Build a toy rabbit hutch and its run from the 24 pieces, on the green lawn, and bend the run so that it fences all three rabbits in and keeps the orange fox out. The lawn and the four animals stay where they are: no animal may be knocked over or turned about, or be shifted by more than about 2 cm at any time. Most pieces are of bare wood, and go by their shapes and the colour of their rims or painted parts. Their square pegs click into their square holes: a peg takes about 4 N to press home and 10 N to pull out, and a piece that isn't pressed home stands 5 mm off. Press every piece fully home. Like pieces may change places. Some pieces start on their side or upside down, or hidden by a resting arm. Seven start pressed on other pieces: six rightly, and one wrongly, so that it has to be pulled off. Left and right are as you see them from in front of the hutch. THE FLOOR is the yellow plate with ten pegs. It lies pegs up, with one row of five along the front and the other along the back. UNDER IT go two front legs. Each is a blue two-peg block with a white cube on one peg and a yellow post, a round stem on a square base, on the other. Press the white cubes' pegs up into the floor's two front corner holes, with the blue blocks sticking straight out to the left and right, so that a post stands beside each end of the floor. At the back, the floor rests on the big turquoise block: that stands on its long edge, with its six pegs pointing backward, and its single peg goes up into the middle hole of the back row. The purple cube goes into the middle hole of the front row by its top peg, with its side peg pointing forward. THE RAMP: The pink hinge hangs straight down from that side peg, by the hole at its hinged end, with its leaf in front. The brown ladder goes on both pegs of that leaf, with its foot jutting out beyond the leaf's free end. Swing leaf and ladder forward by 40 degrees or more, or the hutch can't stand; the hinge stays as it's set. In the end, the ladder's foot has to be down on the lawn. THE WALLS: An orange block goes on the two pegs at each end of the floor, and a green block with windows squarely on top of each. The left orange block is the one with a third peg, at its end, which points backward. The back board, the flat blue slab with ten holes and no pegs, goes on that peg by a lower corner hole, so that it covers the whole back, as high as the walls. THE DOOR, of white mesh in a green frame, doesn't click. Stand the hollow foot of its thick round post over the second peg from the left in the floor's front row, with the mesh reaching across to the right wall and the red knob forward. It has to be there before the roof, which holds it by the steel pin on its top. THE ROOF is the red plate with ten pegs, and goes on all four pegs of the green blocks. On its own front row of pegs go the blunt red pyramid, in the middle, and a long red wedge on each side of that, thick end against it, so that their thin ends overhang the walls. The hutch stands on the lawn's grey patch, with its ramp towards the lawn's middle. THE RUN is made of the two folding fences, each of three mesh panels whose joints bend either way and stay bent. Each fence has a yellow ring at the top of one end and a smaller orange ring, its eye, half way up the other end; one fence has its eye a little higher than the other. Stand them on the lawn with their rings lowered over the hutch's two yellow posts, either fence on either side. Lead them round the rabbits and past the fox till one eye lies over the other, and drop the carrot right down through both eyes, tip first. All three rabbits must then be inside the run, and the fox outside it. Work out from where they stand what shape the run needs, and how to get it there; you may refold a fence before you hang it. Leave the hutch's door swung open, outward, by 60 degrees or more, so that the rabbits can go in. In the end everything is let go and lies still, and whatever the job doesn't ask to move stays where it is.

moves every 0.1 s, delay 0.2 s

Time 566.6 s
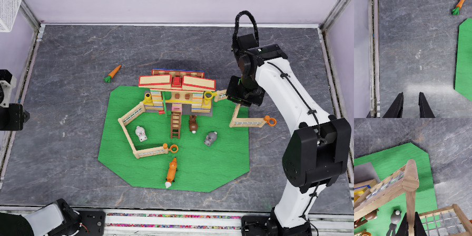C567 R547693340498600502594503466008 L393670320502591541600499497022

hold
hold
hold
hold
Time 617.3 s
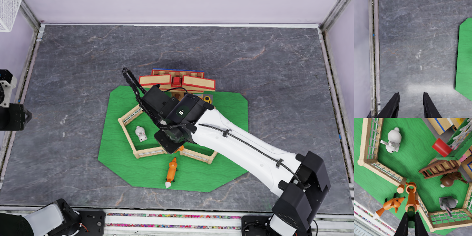C567 R496683308487598513573501569010 L393670320501591541600500497032

hold
hold
hold
hold
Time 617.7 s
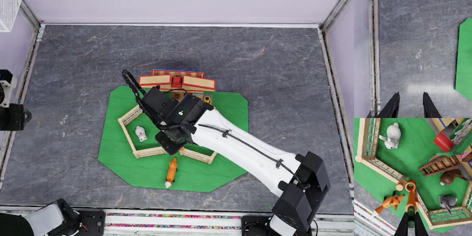C567 R496683308488599512572500569010 L393670320501591541600500497032

R497504502
R495508502499500499490
R494513503
R493517504
R494522504
R495525504
R495526503
R494525504
R495526503
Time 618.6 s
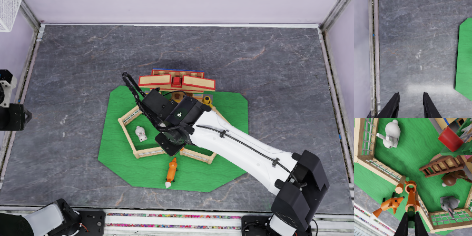C567 R496686308489599512572500569010 L393670320501591541600500497032

R496526502
R496521502
R496515502
R497511502
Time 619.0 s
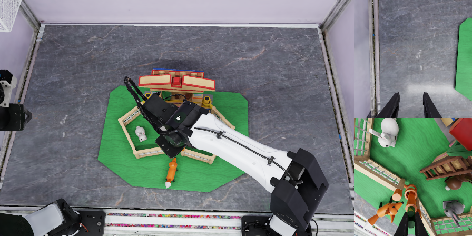C567 R496692308488599512572500569010 L393670320501591541600500497032

R497511502
R498510501
R498507500
R499502500
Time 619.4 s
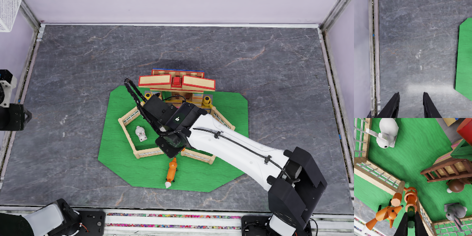C567 R496694308489599512572500569010 L393670320501591541600500497032

hold
hold
R499500500500500500514
R499499500500500500514
R499500500500500500512
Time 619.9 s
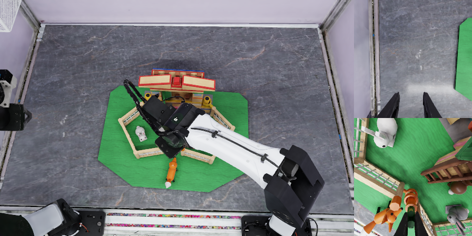C567 R496695308489599512572500569011 L393670320501591541600500497032

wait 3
R501494499
R503489498499501499500
R503484498
R501480499500500501500
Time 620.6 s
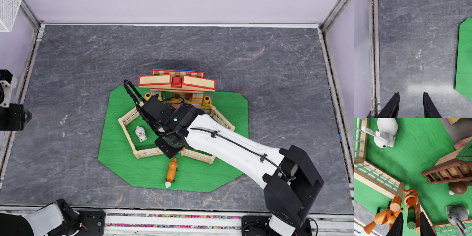C567 R496695308489599511572500569023 L393670320501591541600500497032

R502484498
R502488498
R503485497
R504480497500500500500
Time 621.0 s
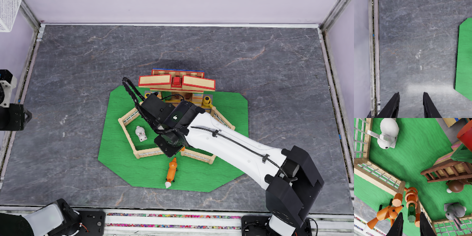C567 R495693308489599511572500569023 L393670320501591541600500497032

R504472497
R503467497
R509465498501502502500
R516465499501503502500
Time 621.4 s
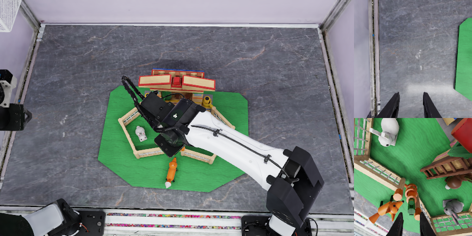C567 R496689308490599511572500569023 L393670320501591541600500497032

R539470502501508503500
R557472505502513505500
R578476508503517506500
R584480508503518507500
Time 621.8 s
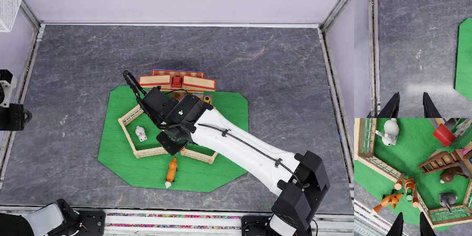C567 R503682308489599512576500565023 L393670320501591541600500497032

R584483508504516506500
R581486508505514506500
R579487507506512505500
R578488506506511505500
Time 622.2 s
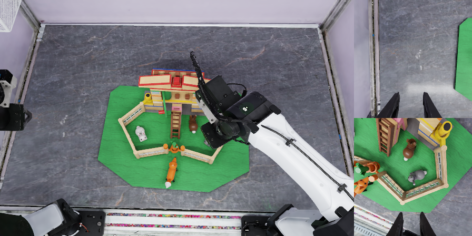C567 R532677311488598519589502546023 L393670320501591541600500497032

R576488506507510504500
R576489505507510504500
R576490504507511502500
R576490504507512501500
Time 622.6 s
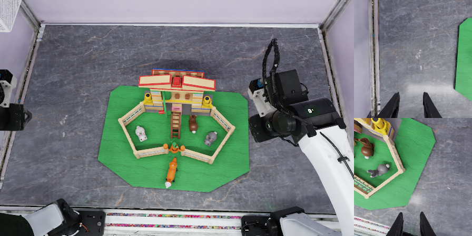C567 R557674314490596527596502528023 L393670320501591541600500497032

R571490504508512501500
R567489506509512500500
R555488510509509500500
R546486513509507499500
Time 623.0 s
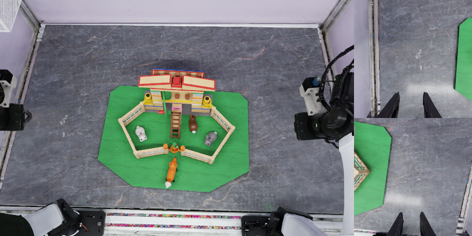C567 R584673313497594533600502506023 L393670320501591541600500497032

R526486512508502499500
R511487509508499499500
R501488507506497500500
R500489506506498500500
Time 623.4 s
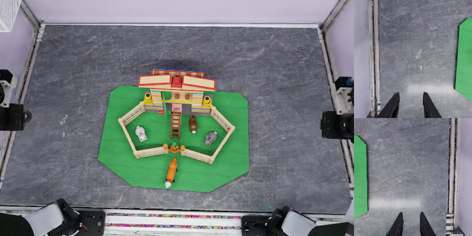C567 R599672314501593536600501495023 L393670320501591541600500497032

R499489505505498500500
R499490505505498500500
R499491504505499500500
R500493503503499500500
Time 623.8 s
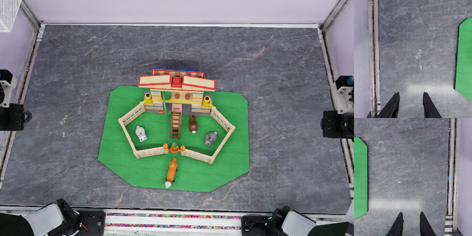C567 R599671315501593537600501497023 L393670320501591541600500497033

R500495501
R501496500
R501498498
hold
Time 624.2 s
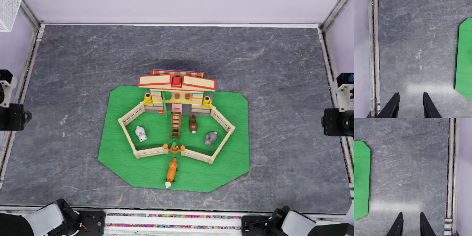C567 R599670316500591540600501498023 L393670320501591541600500497033

hold
hold
hold
hold
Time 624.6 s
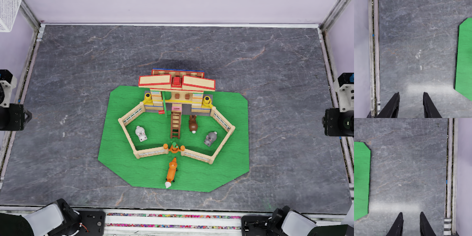C567 R599669316500591541600501498023 L393670320501591541600500497033

hold
hold
hold
hold
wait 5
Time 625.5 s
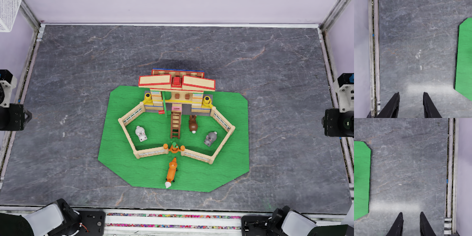C567 R599669316500591540600501498023 L393670320501591541600500497033

done
